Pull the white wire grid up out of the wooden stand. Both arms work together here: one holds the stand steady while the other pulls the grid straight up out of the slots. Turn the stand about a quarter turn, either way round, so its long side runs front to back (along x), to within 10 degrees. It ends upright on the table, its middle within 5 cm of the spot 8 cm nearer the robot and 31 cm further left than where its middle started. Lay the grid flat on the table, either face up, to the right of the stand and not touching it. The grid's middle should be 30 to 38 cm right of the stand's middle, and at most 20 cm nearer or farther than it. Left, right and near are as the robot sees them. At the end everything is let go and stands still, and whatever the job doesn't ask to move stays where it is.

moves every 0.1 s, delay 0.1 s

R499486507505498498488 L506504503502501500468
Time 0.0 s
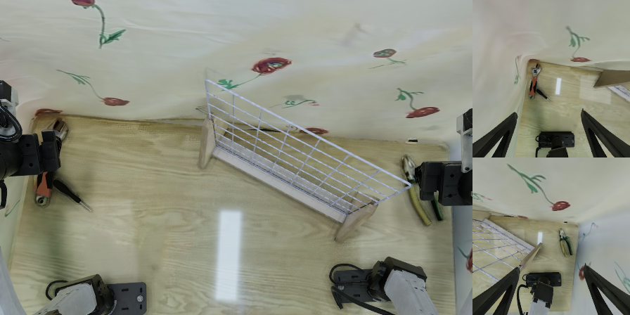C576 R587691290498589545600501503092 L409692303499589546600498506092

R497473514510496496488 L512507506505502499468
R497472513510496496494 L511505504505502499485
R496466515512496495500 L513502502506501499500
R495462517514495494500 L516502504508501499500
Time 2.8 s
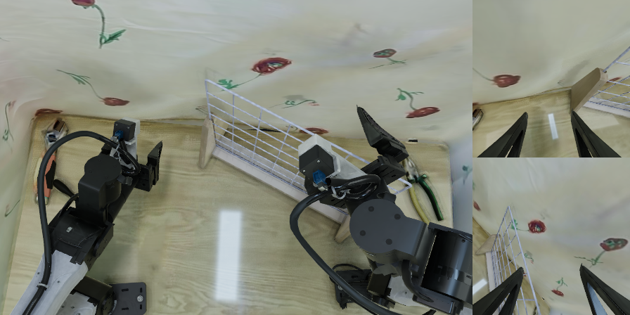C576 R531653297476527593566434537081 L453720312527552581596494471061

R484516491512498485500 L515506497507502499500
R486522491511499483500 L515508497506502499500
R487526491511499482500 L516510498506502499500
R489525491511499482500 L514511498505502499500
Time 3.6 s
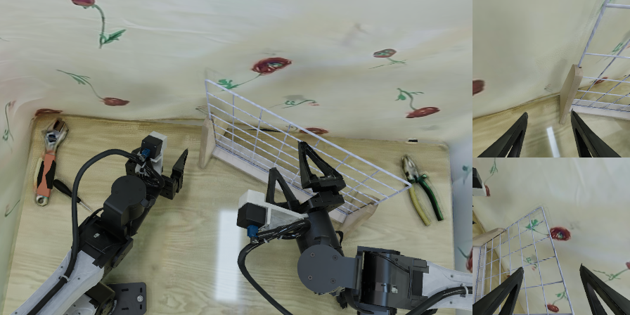C576 R517671290472512595543413524081 L466725311538539584592496461061

R507537496510502479500 L514509496505503500500
R509536497509502480500 L513509497505503501500
R514536499508503479500 L512509497504502501500
R518535501508504480500 L511507497504502501500
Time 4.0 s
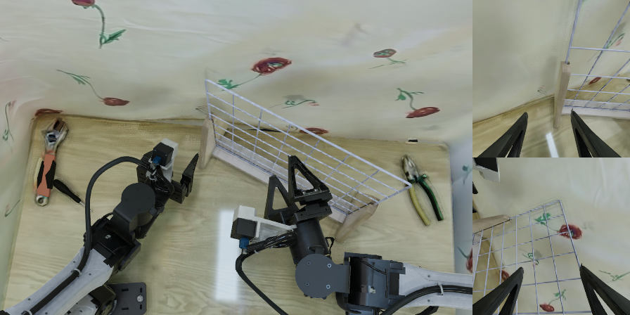C576 R517684289473507596528405515081 L471728310542533584590496456061

R519532501508504481500 L510507497504502501500
R516524501506504484500 L507505498503502501500
R516520502505504485500 L505504498503501502500
R515515503504504489500 L505502499503501501500
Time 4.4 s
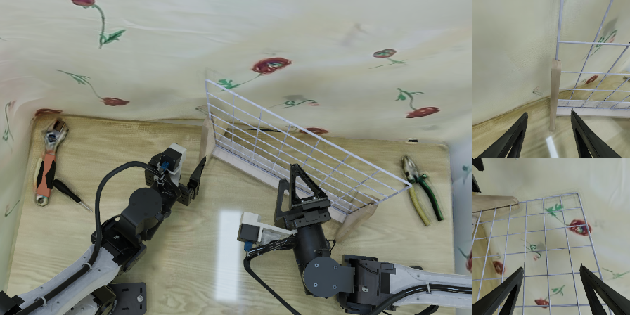C576 R521695289475504597514401507081 L475730309545530584588497453061

R515514502503503490500 L504502499
R513511503503503492500 L503503499
R512508503503503494500 L503501499502500501500
R510507503502503495500 L502500500
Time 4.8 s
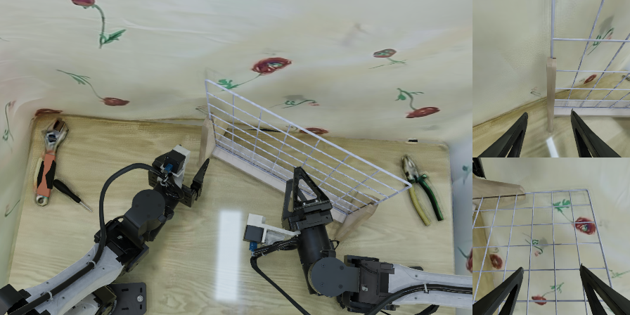C576 R524699290477502597506400504081 L476731308546529584588498452061

R509508502502503495500 L502500500
R509507502502503496500 L502501499502500501500
R510507502502503496500 L502500499
R509506502501503496500
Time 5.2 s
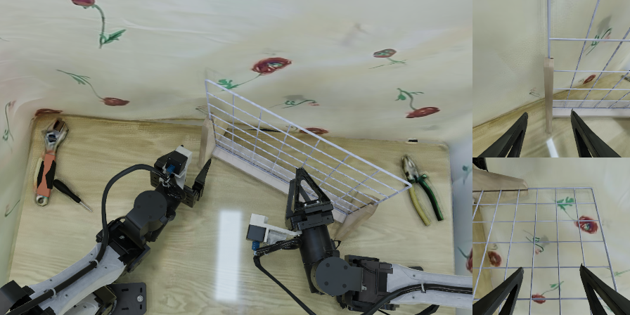C576 R525702290477501597502400502081 L477731308547529584587499451061

R507503502501503498500
R506500502
R506500502
R505501502
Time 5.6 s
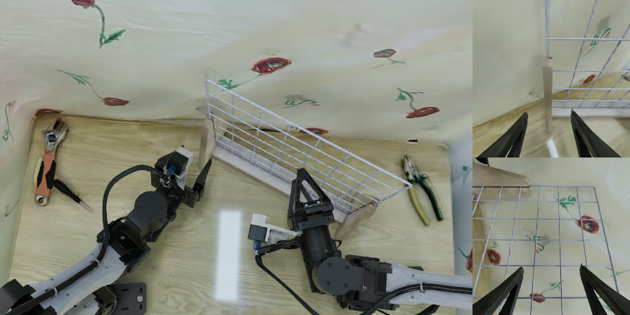C576 R526703290478501598500400501081 L477731308547528584587499451061

R505501501
R504500501
R503500501
R502499500
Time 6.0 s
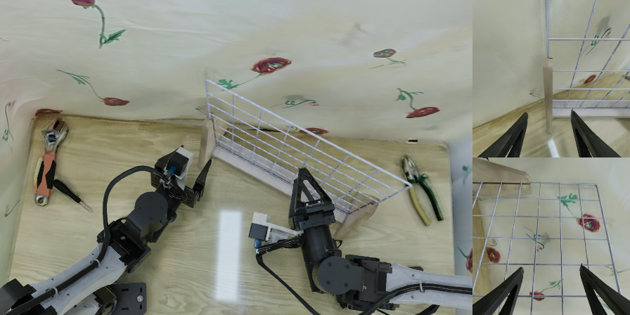C576 R527703291480501598499400500081 L477731308546528584588500452061

hold
hold
hold
hold
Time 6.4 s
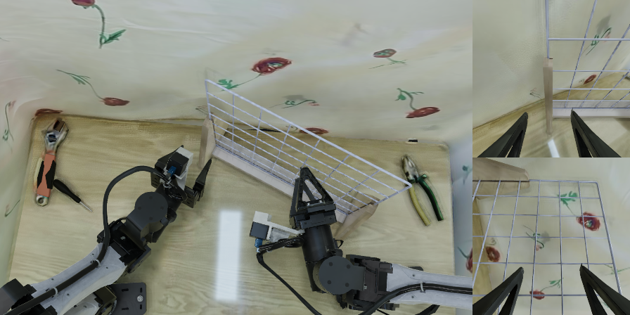C576 R528703291480500598500400500081 L477731308546528584588500452061

hold
R496502510 L503506509500501500500
R493504518 L505510516500502500500
R490506521500500499500 L507514519499503501500
R487506513499497498500 L505505515
R488502511499496498500 L509496515501503498500
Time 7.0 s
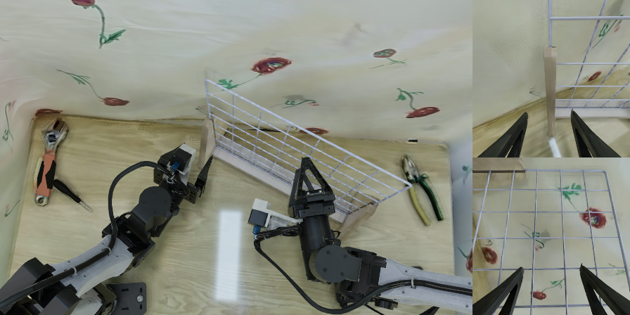C576 R528704296485500599500400500081 L478737311545530584588501452061

R490497511500496500500 L512489516503502497500
R490497512500497501500 L512489518503502497500
R489494511500496502500 L510490516502501497500
R490493510500496502500 L509490516502501497500
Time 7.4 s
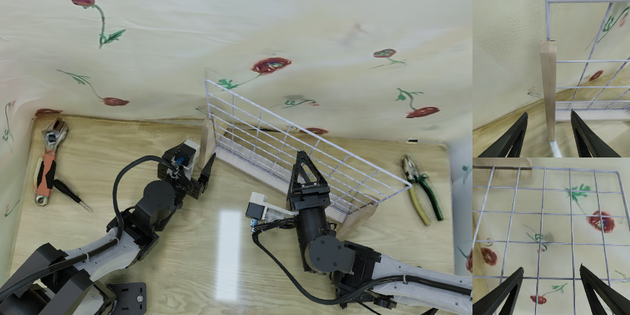C576 R527707299485502599497400501081 L479739314546531583587502451061

R490491510501497503500 L509489516502501497500
R490490510501497503500 L509489516502501497500
R490490509501498502500 L509489515503501497500
R492490507501498502500 L507488512503501496500
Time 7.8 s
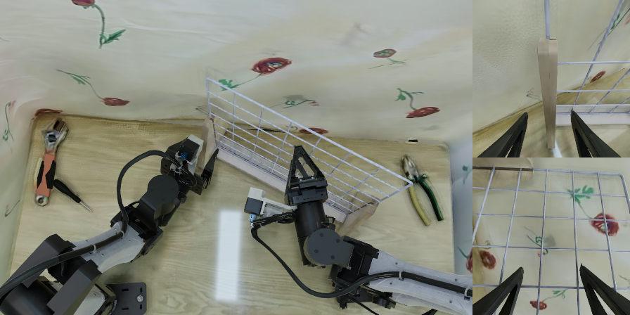C576 R526707302483502599497400501081 L481740316546531583587502451061

R492490505501498502500 L505488510502501497500
R493489503501499503500 L504488509502501497500
R494489503 L504488509502501497500
R494489503 L504488509502501497500
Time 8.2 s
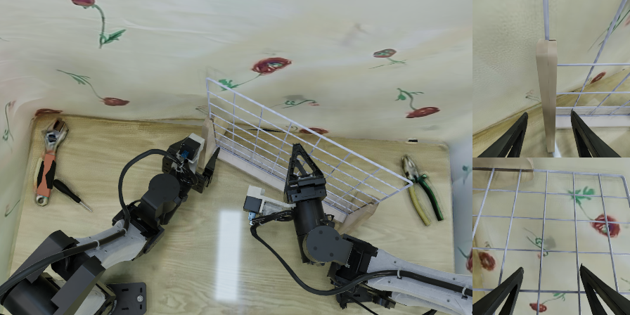C576 R526707303482502598497400501081 L481740317546530583587501451061

R494489503501499503500 L505488509502501497500
R495492502 L504491506
R497496501 L502496503
R498498500
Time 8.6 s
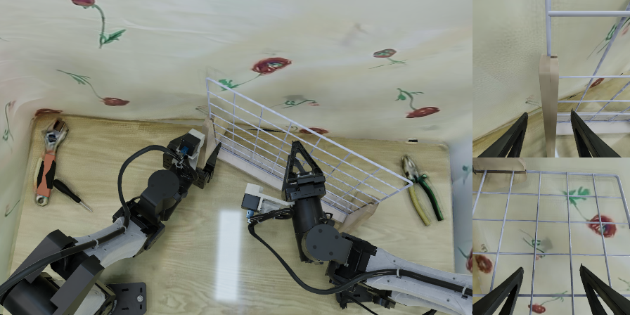C576 R525705303483501598499400501081 L482737319548527584587500450061

hold
hold
hold
hold
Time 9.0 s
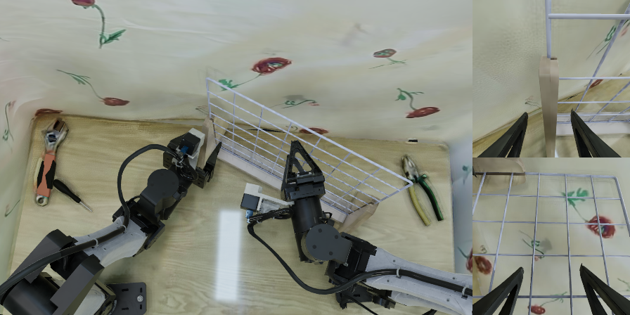C576 R524704303482501598499400501081 L483737319548527583587500450061

R500500500500500500460 L500500500500500500460
R500500500500500500460 L500500500500500500460
R500500500500500500460 L500500500500500500461
R500499500500500500460 L500500500500500500479
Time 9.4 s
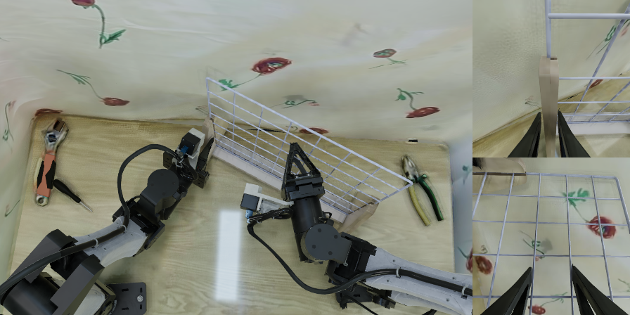C576 R524705303482501598499400501055 L483737319548527583586500450019

R500499500500500500460 L500500500500500500485
R500499500500500500460 L499500501500499500485
L499500501500499500485
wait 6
R500491500
R500483500
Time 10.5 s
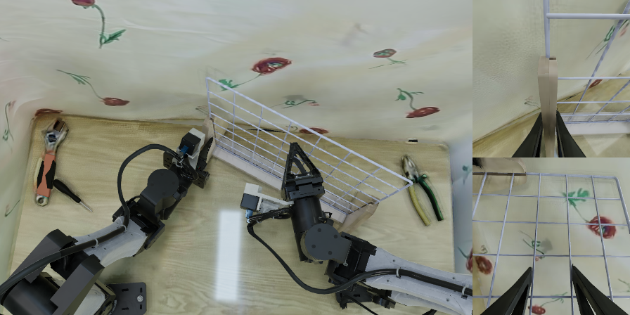C576 R524705303482501598499400501055 L483737319549527583586500449016

R501470499
R501458499
R502447499503500504490 L497500501502499503490
R502438499504500505490 L495501501503499506490
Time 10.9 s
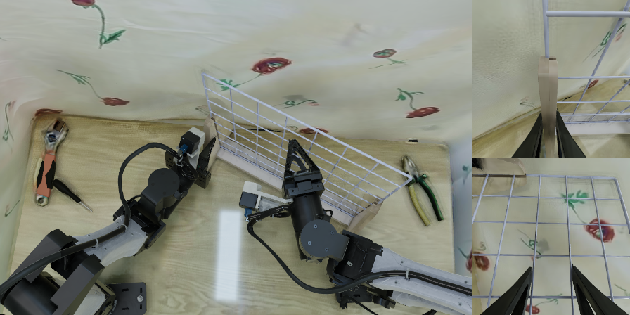C576 R524700304482505598495400504055 L484737319551527582586496448016

R503443499504500504490 L494500501502498503490
R502451499503500503490 L497500499
R502453499 L497500499
R502451499502500503490 L497500499
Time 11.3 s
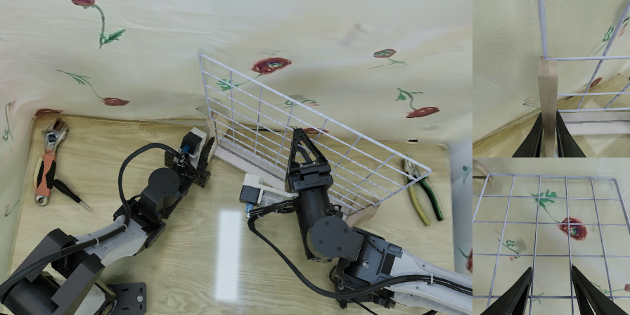C576 R524683304481503598496400502055 L484737319549527582586500449016

R502447500502501504490 L497500499
R502449500502501503490 L497500499
R500455500502501503490 L497500499
R500469501 L498500499
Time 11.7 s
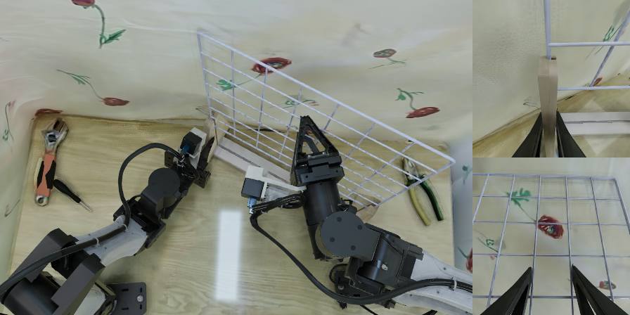C576 R524667303481502598498400502055 L483737319549527583586500449016

R499475501
R499478501
R499478501
R500480500
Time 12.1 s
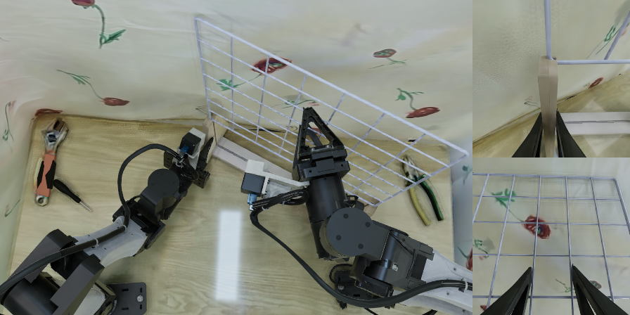C576 R524659303481502598498400501055 L483737319548527583586500450016

R500483500
R500486500
R499488501
R499488500
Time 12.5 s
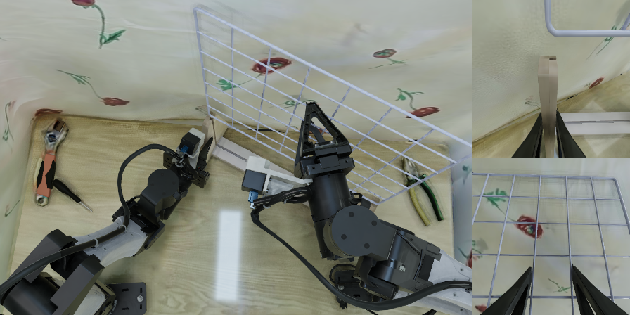C576 R524654303481501598499400501055 L483737319548527583587500450016

R499488500
R500489500
R499492501
R499495501
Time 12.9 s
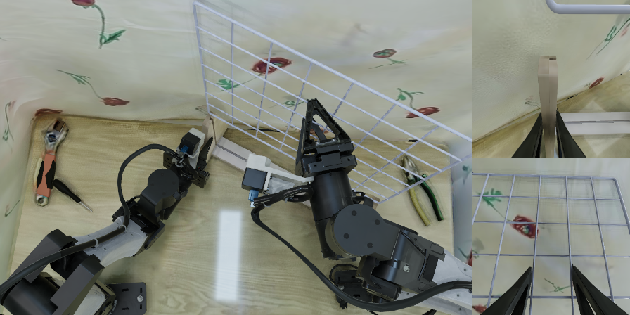C576 R524652303481501598499400501055 L483737319548527583587500450016

R499497501
R499497500
R500497500
R500498500
R500498500
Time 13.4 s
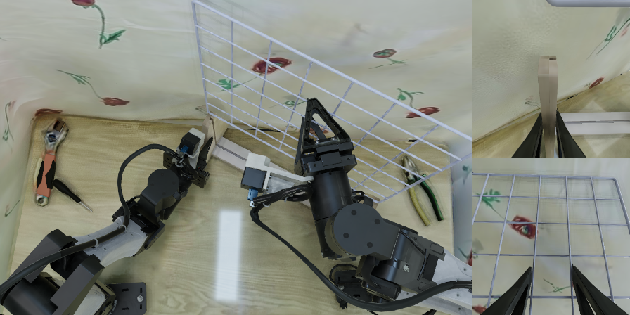C576 R524651303481501598499400501055 L483737319548527583587500450016

hold
R501498500
R502498500
hold
hold
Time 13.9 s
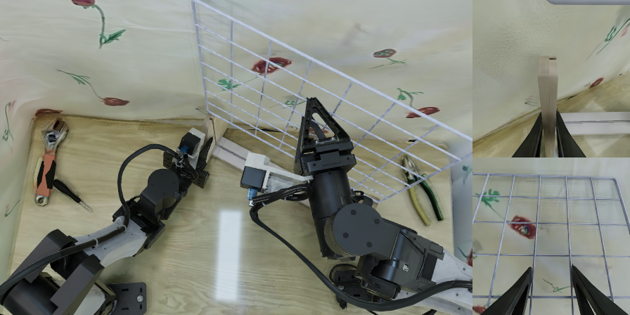C576 R524651304482501598499400501055 L483737319548527583587500450016

hold
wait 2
R505490496499498497490 L500500500500501500540
R511480491499496493490 L500500500500501500540
R517470488499496490490 L501500500499501500540
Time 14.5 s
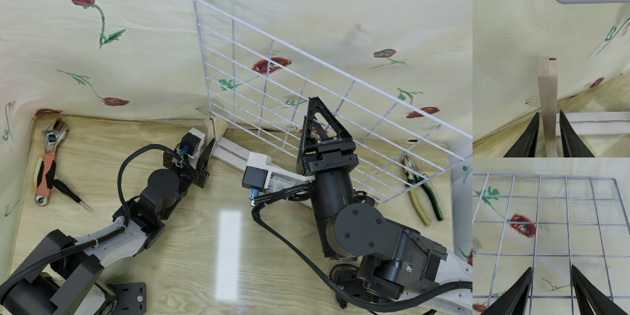C576 R525649303482502598496400502055 L482737319548527583587501450041

R521466488500495489490 L501501500498500499538
R517472490500496492490 L501501500499500498531
R518475492500496490490 L496496491499500498512
R521478493499498487490 L491494482
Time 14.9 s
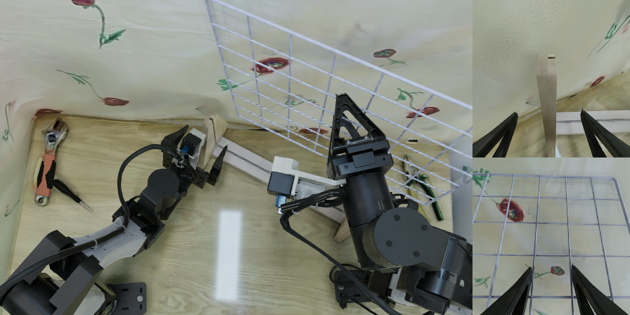C576 R533638300480504598487401502055 L482737319548528583586502450091

R517482496499498488490 L490495481
R518484497498499487490 L493496474498503501500
R520487497497500485490 L497500464497506504500
R515491498497500486490 L500498466498507504500
